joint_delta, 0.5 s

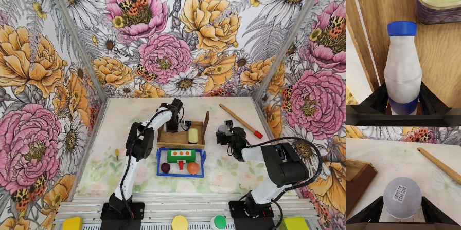R joints 8 96 31 34 -1 0, 407 -247 51, 84 13 -53, 15 -99 0, 78. L joints -28 136 117 -57 -1 66, 457 58 37, 21 -10 -97, -97 8 -22, 54. Camera -126 71 889, 63 -1 -78, -1 -100 0

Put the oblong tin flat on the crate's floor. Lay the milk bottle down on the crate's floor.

R500504520499501498501 L500495489511501500489
